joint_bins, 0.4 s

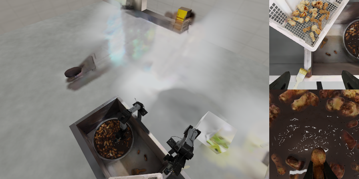R joints 14 151 63 18 2 5, 399 -207 -219, 36 5 -93, 14 -99 0, 17. L joints 13 77 99 -84 7 11, 275 345 312, 49 -1 -87, 1 -100 2, 92. Camera 532 257 1447, -37 -47 -80, -78 62 0

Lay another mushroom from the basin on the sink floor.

131 120 127 122 129 132 40 128 128 128 128 128 128 255
